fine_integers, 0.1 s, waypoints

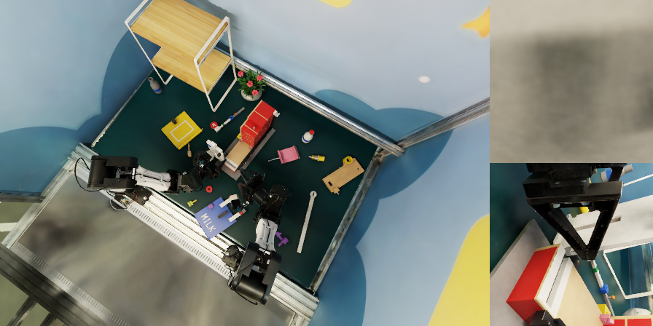R 289 -105 88, 22 92 -31, 44 19 88, 91. L 317 43 72, 96 -9 -26, -10 -99 -3, 78. Camera 183 -180 1007, 18 11 -98, 53 -84 1
28872,-10532,8784,-7623,-23475,-17795,9118,31656,4341,7164,24559,-1466,18916,7841

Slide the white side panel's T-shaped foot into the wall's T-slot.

28892,-10460,8784,-7771,-23451,-17841,9118,31912,3838,7439,24366,-1251,18887,3853
